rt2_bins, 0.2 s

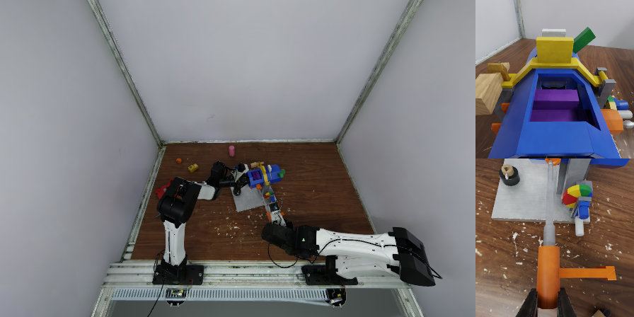R 173 -85 117, 69 15 -70, 26 -97 5, 20. L 399 0 111, 24 -94 -22, -97 -25 0, 12. Camera -130 49 910, 64 2 -77, 0 -100 -2

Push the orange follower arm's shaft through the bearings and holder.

0 132 129 128 128 128 128 237 128 128 128 128 128 128 255
